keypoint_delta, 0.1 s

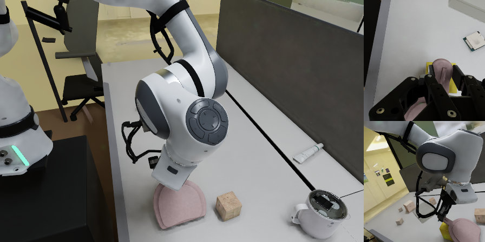R -27 490 461, -21 81 55, 94 2 33, 33. Camera 607, 1 60 80, 100 -1 0

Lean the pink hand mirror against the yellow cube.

R502499500537499517474497494
